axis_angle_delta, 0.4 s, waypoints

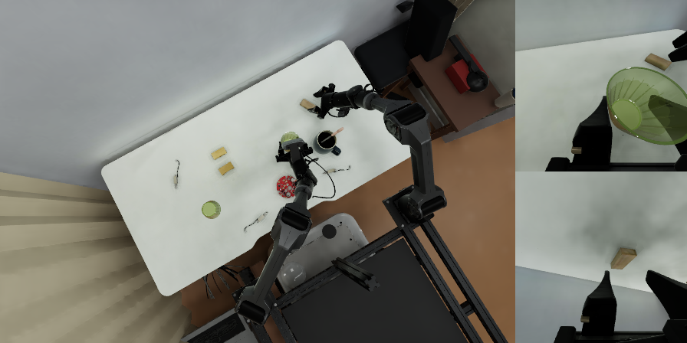R 508 -265 53, 44 37 -82, -64 77 0, 62. L 419 -95 46, 80 -23 -55, -26 -96 1, 66. Camera 225 162 1258, 13 -7 -99, -50 -87 0

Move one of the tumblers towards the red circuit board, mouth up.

right gripper: 6.2
left position: 0.5 -0.3 0.9; rotation: -0.10 -0.99 -0.09 1.7; gripper: 2.5
